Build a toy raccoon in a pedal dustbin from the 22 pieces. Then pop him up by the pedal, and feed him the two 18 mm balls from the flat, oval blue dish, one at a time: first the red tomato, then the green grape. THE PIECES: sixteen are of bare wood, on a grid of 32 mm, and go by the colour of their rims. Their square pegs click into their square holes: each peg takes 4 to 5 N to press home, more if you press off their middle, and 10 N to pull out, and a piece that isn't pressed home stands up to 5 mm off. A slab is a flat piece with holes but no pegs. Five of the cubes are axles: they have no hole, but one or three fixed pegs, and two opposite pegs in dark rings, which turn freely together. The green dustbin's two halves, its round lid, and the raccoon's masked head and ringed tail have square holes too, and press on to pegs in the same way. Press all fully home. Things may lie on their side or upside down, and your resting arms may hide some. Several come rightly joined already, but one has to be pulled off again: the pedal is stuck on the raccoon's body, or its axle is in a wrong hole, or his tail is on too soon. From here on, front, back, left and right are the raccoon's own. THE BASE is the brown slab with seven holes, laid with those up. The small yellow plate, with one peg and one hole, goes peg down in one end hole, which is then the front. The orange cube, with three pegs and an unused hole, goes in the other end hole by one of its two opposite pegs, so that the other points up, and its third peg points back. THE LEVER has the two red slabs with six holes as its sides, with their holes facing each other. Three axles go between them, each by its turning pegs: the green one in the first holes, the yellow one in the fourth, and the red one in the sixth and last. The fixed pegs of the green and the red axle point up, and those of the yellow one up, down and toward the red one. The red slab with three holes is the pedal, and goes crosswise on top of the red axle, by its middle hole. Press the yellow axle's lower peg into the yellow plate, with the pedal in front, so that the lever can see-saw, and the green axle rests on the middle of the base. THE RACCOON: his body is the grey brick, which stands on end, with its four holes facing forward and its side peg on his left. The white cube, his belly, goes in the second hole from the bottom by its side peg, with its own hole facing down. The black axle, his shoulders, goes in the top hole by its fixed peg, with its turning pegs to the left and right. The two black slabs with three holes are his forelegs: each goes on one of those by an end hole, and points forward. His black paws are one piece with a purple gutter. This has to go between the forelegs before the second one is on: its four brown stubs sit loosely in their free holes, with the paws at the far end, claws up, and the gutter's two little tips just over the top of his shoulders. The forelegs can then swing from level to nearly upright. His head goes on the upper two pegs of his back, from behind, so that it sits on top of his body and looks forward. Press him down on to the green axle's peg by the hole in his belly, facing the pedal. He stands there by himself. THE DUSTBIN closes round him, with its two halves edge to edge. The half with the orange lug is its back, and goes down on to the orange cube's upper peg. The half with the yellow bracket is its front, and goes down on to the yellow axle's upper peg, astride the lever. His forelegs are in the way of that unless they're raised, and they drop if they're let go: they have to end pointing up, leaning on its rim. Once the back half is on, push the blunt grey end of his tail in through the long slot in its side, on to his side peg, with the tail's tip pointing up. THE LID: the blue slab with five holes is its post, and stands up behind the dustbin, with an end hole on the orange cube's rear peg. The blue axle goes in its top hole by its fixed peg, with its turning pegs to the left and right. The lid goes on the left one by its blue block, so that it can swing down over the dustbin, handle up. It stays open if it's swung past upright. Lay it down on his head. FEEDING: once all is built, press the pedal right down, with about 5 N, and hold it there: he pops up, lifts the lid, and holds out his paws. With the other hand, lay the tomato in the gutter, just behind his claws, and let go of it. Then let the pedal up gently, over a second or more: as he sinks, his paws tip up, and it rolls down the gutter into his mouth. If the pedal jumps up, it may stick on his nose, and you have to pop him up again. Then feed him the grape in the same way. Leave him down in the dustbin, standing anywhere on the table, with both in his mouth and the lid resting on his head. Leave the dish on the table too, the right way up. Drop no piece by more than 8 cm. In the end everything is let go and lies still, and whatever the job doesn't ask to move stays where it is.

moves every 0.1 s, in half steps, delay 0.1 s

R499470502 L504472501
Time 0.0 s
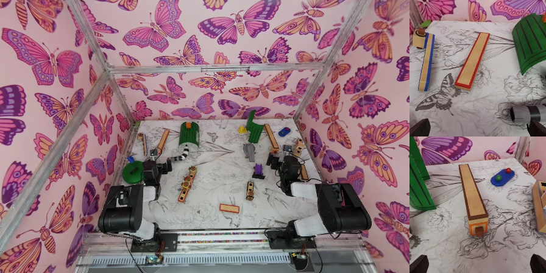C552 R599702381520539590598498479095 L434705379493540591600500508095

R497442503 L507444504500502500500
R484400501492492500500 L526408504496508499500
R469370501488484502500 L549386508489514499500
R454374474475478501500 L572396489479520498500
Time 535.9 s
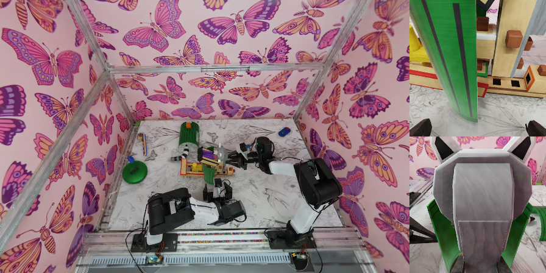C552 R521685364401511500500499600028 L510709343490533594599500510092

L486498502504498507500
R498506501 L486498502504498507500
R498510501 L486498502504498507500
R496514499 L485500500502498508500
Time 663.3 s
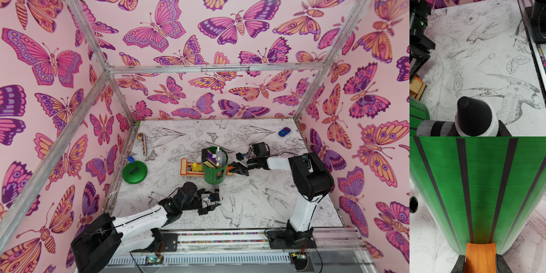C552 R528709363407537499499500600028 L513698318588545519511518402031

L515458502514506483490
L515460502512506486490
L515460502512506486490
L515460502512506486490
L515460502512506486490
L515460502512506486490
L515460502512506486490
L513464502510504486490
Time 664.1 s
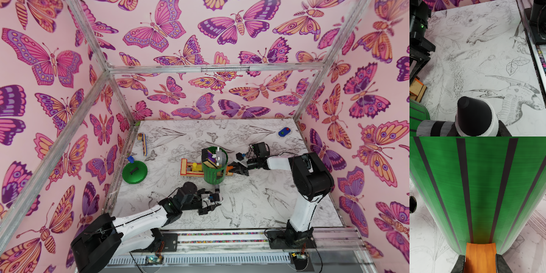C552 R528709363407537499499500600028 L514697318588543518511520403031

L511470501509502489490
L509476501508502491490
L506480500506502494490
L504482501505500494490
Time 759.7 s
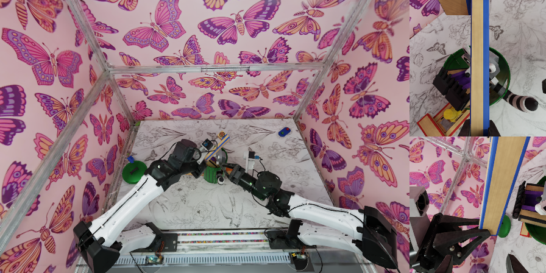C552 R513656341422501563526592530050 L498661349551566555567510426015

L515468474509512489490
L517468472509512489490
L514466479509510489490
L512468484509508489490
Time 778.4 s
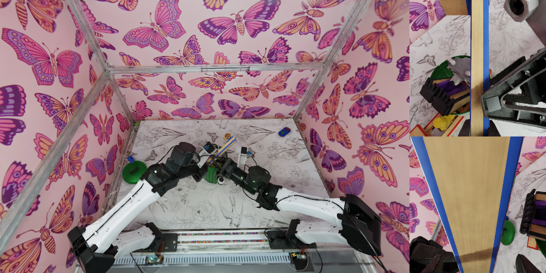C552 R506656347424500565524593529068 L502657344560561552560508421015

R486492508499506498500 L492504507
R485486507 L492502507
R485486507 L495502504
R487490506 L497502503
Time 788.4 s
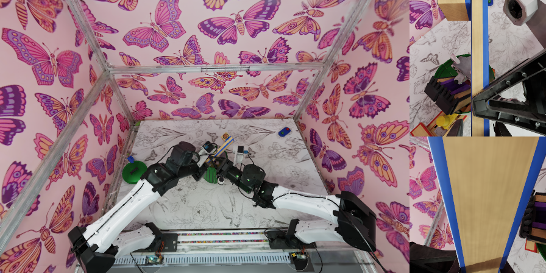C552 R503657349426503567528592526031 L501657345558561553562509422031

R502494499
R500496500
R500496500
hold
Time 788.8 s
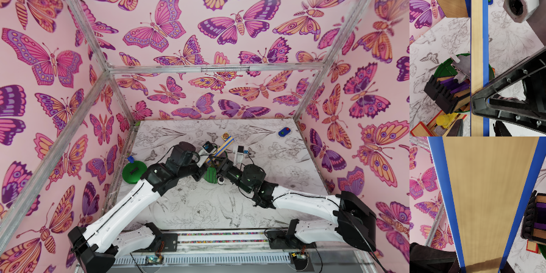C552 R503656349426503567527592527031 L500657345558562553562509422031

hold
L481480487
L463464474
L439452479504490499500
L425452487503484497500
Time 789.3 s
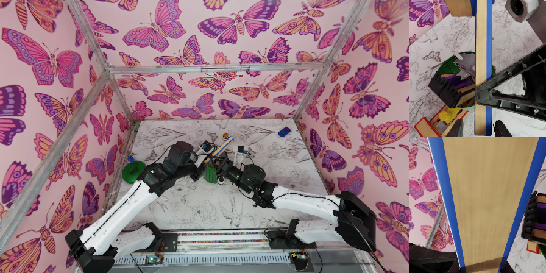C552 R503656349426502567527592527031 L497654344557561555564509423031

L434470495500484500500
L432488510498478501500
L432496519496474501500
L432496523498472499500
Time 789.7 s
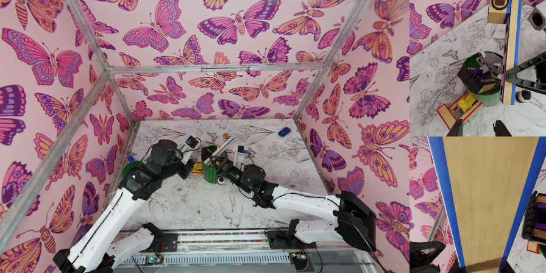C552 R503656349426502567527592527031 L485647345551558563573509432031

L427490522499470498500
L423486523501468496500
L431488519501470496500
L432506525496466495500
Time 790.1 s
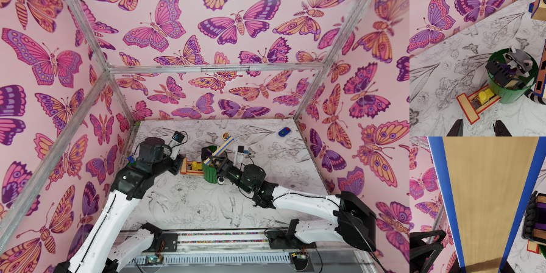C552 R503656349426502567527592527031 L475645349542558570582509443031

L437524532492462494500
L452528527493468496500
L456546532488468495500
L453562539484464495500
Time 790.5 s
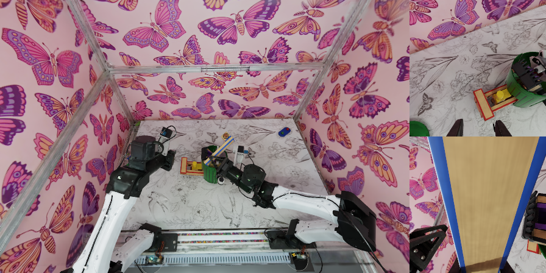C552 R503656349426502567527592527031 L464645353529558576592507460031

L457558538486468494500
L453560539488464493500
L449564539488462493500
L456554532490466495500
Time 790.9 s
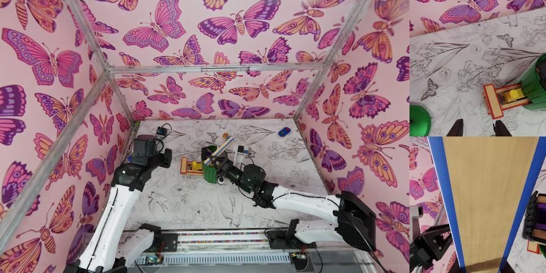C552 R503656349426502567527593527031 L457654358517564575597502476031

L451554530492464494500
L444558530492460494500
L449556526492464494500
L446562523490462495500
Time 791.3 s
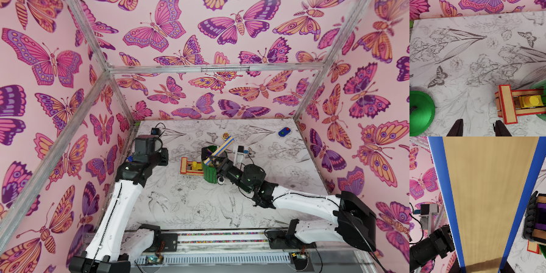C552 R503656349426502567527593527031 L449661361505568573600499493031

L441564520490460495500
L446556516493464496500
L443562513493462496500
L438564510493460496500
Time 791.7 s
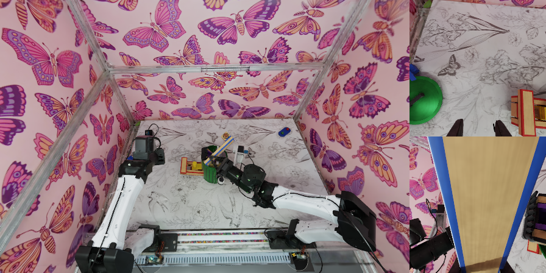C552 R503656349426502567527593527031 L441668364494572569599497511031

L444558507493464496500
L440564504493462496500
L439566498493458498500
L444560496493464498500
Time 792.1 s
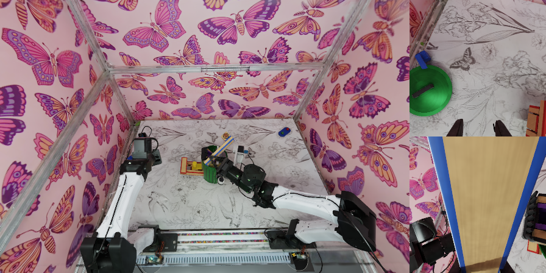C552 R503656349426502567527593527031 L432676365484575565596496529031

L441562493493460498500
L436564490493458498500
L447556489494464500500
L447560483494464500500
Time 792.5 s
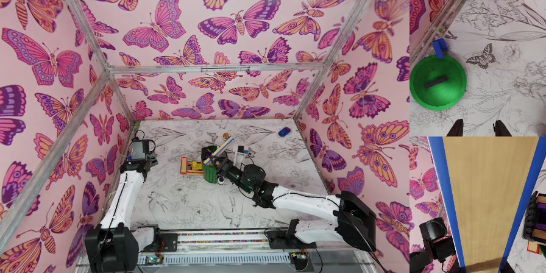C552 R503656349426502567527593527031 L424683364473577558589496546031

L445558479494462500500
L438562475494460500500
L439566473492460500500
L458550479494472502500
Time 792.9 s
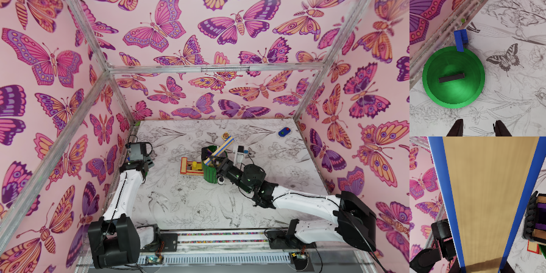C552 R503656349426502567527593527031 L416690361465579550579497561031

L465546481497476503500
L466544485497480503500
L466546485497480503500
L472546490494484502500
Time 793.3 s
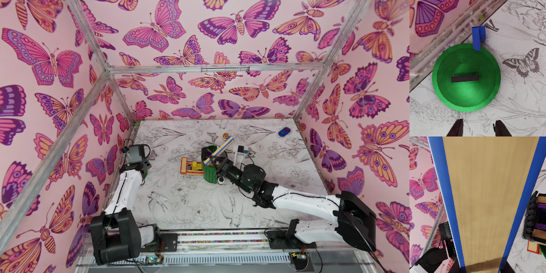C552 R503656349426502567527593527031 L411695360460579545572497569031

L477540494497488503500
L482538495497492503500
L483536493497494503500
L487532491496494501500
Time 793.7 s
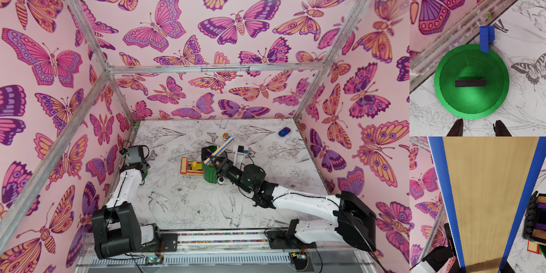C552 R503656349426502567527593527031 L408698360458579543569498572031

L488530493494496502500
L488534495494496502500
L488536495494498502500
L491530492
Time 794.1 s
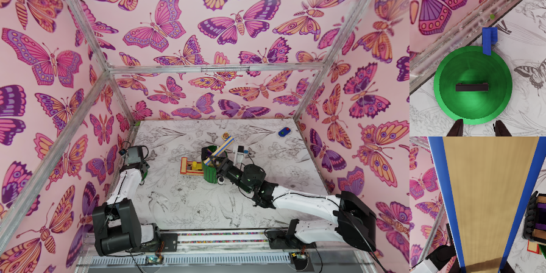C552 R503656349426502567527593527031 L406700361457579543568497573031

L495526489
L496524489494500502500
L498524488494500502500
L498526486492500500500
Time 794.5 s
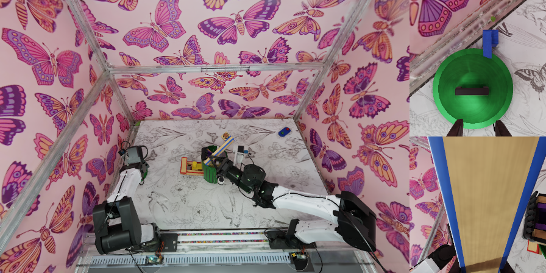C552 R503656349426502567527593527031 L405701362456579544568497574031

L499526484492500500500
L499526484492500500500
L500526485492500500500
L500526485492500500500
L500526485492500500500
L500526485492500500500
L500526485492500500500
L500522485492500500500
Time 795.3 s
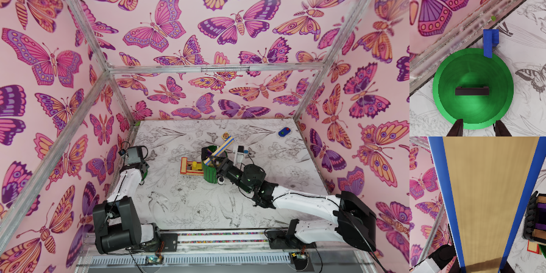C552 R503656349426502567527593527031 L405702362456579543568497574031

L499512490
L496504495
L497502497
L497502497
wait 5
L499500498501500502540
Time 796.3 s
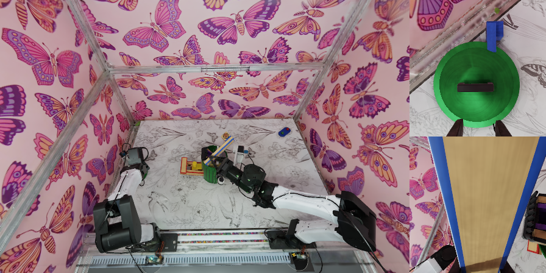C552 R503656349426502567527593527031 L405704360457580541568499574031

L499500498501500502540
L500500500501500502522
L499496502
L499494502
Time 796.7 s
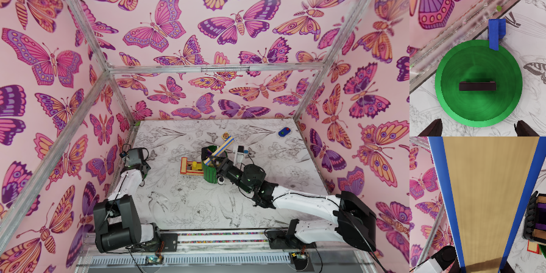C552 R503656349426502567527593527031 L405705360456580540568500574071

L501496502
L494506506510500505500
L486518510517500509500
L479524513521498513500
L475514522523498514500
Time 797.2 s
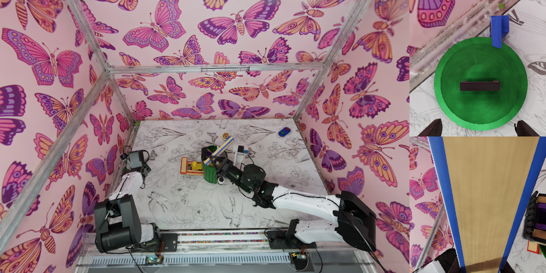C552 R503656349426502567527593527031 L405708359455579542568500574071

L476500532525500513500
L479494534520500511500
L482492531515500508500
L486494529512500505500
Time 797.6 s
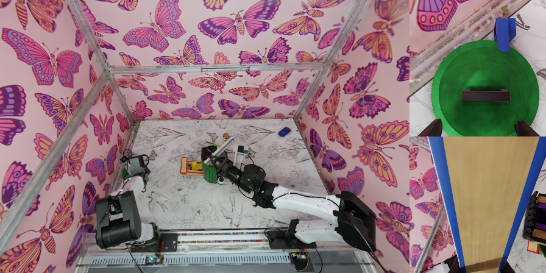C552 R503656349426502567527593527031 L402712360451574546567499574071

L488494522509502503500
L489498520507502502500
L491500519506502500500
L495500518
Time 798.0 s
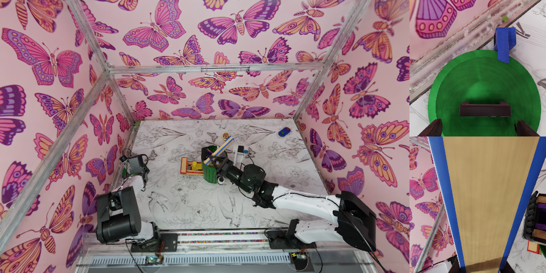C552 R503656349426502567527593527031 L400713362449572548567498574071

L498496515
L501490516506502500500
L503490516506502500500
L502490514506502498500
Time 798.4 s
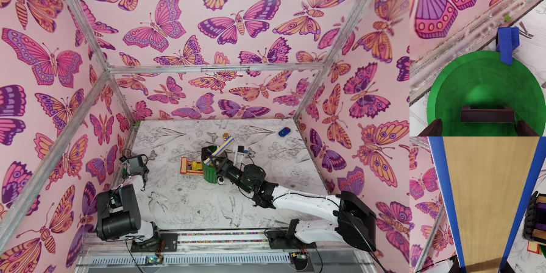C552 R503656349426502567527593527031 L399714362449572547567499574071

L502490514506502498500
L502490514506502498500
L502490514506502498500
L502490514506502498500
L502490514506502498500
L502490514506502498500
L502492512
L501492510
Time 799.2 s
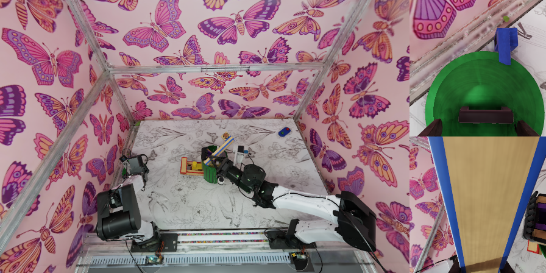C552 R503656349426502567527593527031 L399714363449572548567498574071

L500492508
L500494506
L500494506
L500494506
L501496504
L501496504
L501496504
L501496504
L501496504
L501496504
L501498504
hold
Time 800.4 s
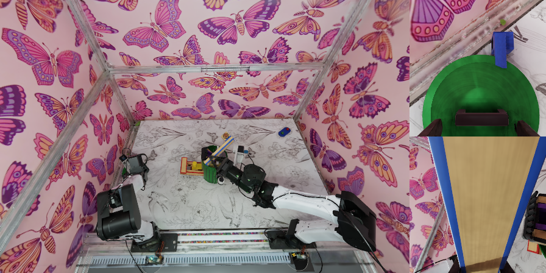C552 R503656349426502567527593527031 L399713364450571549567497574071

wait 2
L499504504
L494508508
L494508508
L492508509
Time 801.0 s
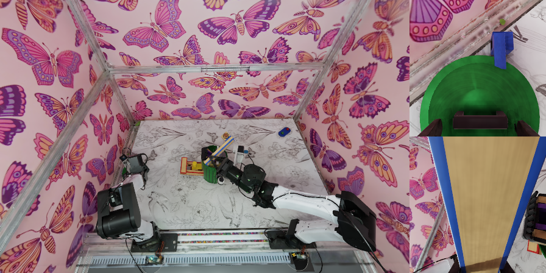C552 R503656349426502567527593527031 L399714365450571549568497574071

L488506510
L488504508
L491500505
L494496502
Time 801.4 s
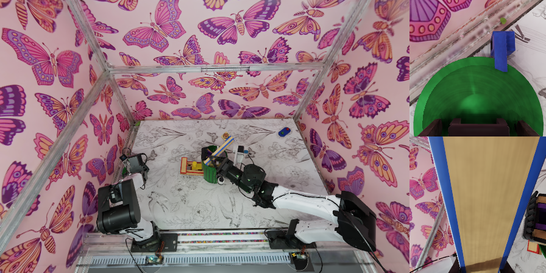C552 R503656349426502567527593527031 L398716366450572549567496574071

L496496501
L496498501
L496496501
L496498501
L496498499
L496498499
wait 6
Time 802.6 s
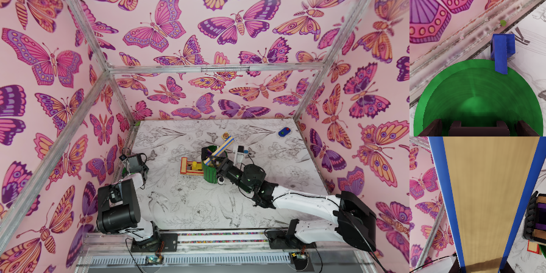C552 R503656349426502567527593527031 L398715366450571549567496574071

hold
hold
L500500500500500500460
L500500500500500500460
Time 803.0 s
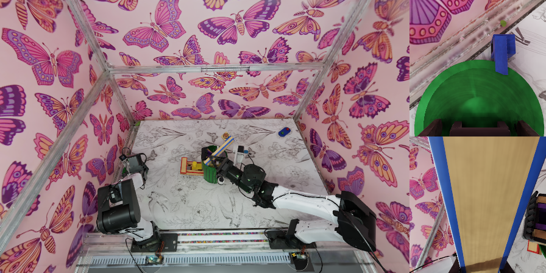C552 R503656349426502567527593527031 L397715366450571549567496574062

L500500500499500498460
L502506493498500499460
L502506493498500499460
L502506493498500499460
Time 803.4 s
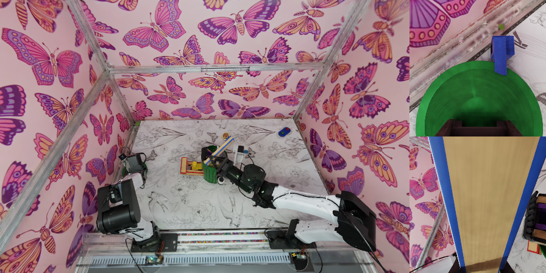C552 R503656349426502567527593527031 L397714367450570550567495574047

L502506493
L502506493
L502506493
L502506493
L502506493
L502506493
L502506493
L502506493
L503504495
L501504496
L501504496
L501504496
L501504496
L501504496
L501504496
L501504496
L501504496
L501504496
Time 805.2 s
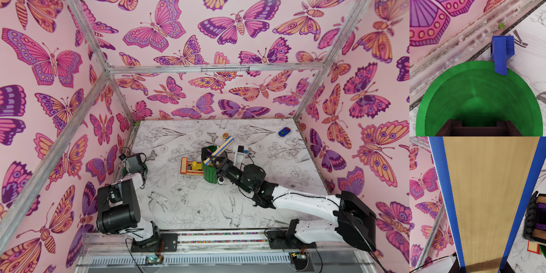C552 R503656349426502567527593527031 L397715367450571550568495574047

L501504496
L501504496
L501504496
L501504498
L501504498
L501504496
L501504496
R494472495508496500490 L511482496498502499490
R489442491517492501490 L520462498496506499490
R484400482528488502490 L536438502496516499490
R482376474536484502490 L546416513498526501490
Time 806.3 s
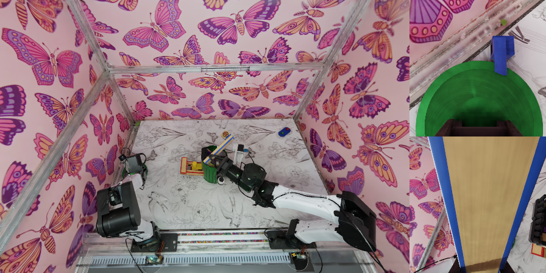C552 R502651349425499566525592531031 L398714364451573548568497573047

R486382467537484499490 L551412530502536501490
R487400464534484494490 L549420537503540503490
R486424462531484491490 L548438533501540502490
R487460471519488488490 L538456528501530502490
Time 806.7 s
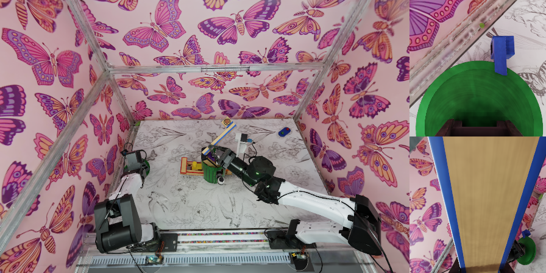C552 R501632347422484561519586547031 L404705365457573553576498565047

R489460470520488490490 L537452531505532503490
R492452467520488492490 L540444534507534504490
R495432462525488494490 L543434539510538505490
R496446466522490495490 L535436539512532505490
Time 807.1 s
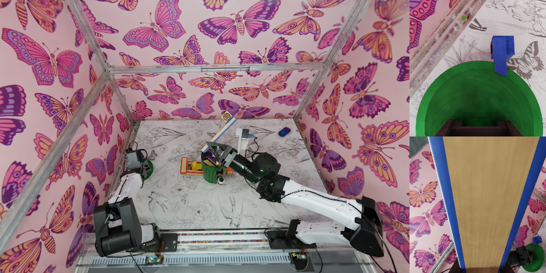C552 R500621343419478555518579558031 L410703365467577555585500552047

R499442463522490495490 L534436538514532504490
R501446462523490493490 L538438534512534505490
R502436460525490494490 L547434536514538504490
R500452466521490494490 L538436536514532504490
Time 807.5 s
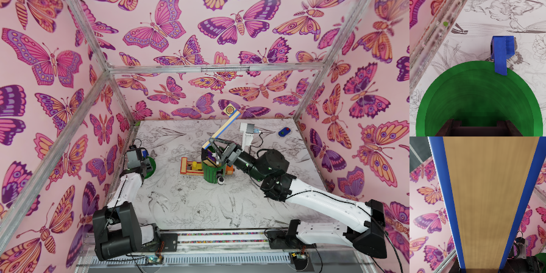C552 R502610339418470549515572568031 L414700366474577559592501540047

R503450463521492494490 L538436534516532504490
R505450461523492493490 L541434531514534504490
R507442456527492494490 L547430532516540505490
R505458463521492494490 L539432532516532505490
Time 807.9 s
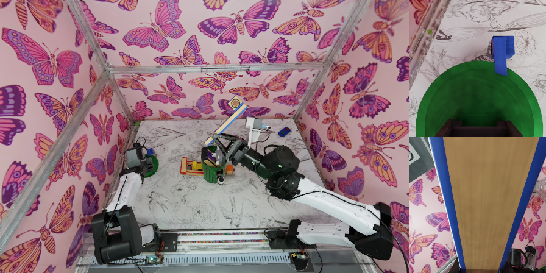C552 R503600335418465544513564575031 L418698367481577561596501529047

R510456464525494492490 L540432530518534505490
R512454463528496489490 L546430528516538505490
R512450465530498489490 L550428527518540505490
R515448466538502486490 L560416526521548506490
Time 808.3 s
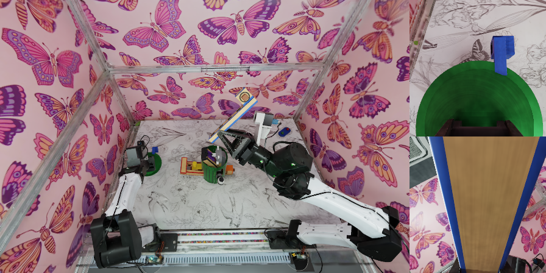C552 R506589330417458537511554584031 L423694368489576564599502515047

R516454470542506481490 L567412521523554508490
R506476486544512474490 L574406517523558508490
R498494499544516468490 L579406512526560509490
R488518516543520462490 L580406507528562508490
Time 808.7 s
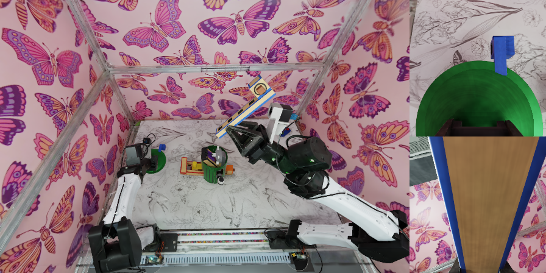C552 R511576324417453529515531594031 L431687368503573568599504491047

R481532527539520457490 L580408501528562508490
R473544535537520455490 L580406496528562508490
R467552542536520453490 L582404494530562508490
R466560546535520452490 L582404488531562507490
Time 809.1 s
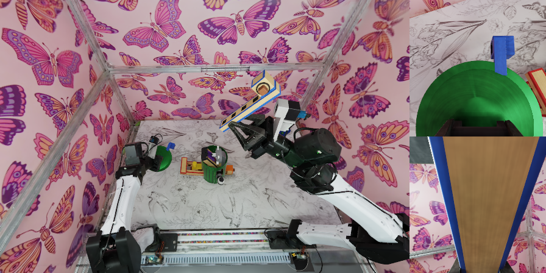C552 R513574326415456528527509596031 L439680367517569570595508469047

R470560547535520452490 L581406484533562507490
R476556545536518453490 L582410479533562507490
R480554544535516456490 L582412479533562507490
R482554543535514456490 L583416477533562505490
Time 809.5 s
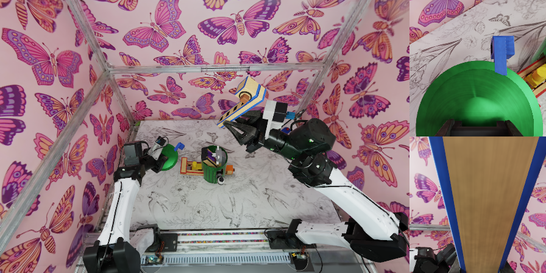C552 R511578332410467530538481591031 L450671363535563569581516444047

R482556545534514454490 L583420477532564503490
R484556545536512453490 L585428476532564501490
R488558543536512453490 L585432476531564499490
R490560543536510453490 L588442479530564495490
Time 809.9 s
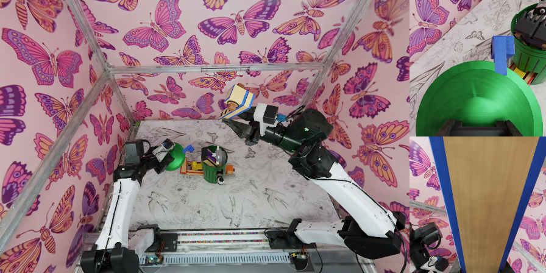C552 R511581338408476532540456580031 L460666359552558563563524426047

R492560542536508453490 L588448481527564494490
R494560544534506454490 L587454482524564490490
R496560543534506454490 L585456483524562489490
R500562542534504454490 L579454484523558487490
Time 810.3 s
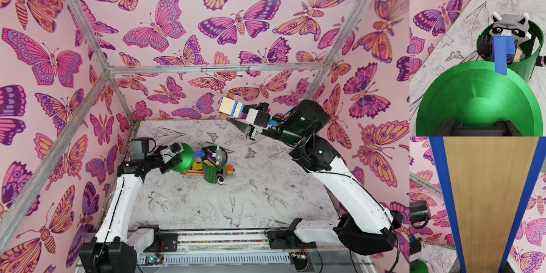C552 R512584343407486534534433566031 L470664356568554549541528413047

R502562541534502454490 L576454483523556487490
R506562540535500456490 L571452487523550485490
R505562538535498456490 L567452488522548483490
R509562535535496456490 L562450490520542483490
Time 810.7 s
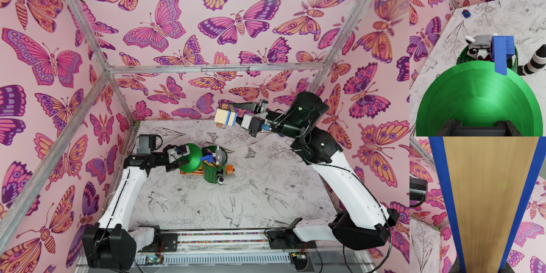C552 R514588349407495536522415547031 L479664355579550535521531407047

R511560534535496456490 L559448495520540483490
R514562533535494456490 L556444500518534484490
R516564533532492455490 L553442503516532483490
R520580540525490453490 L547446504514526485490
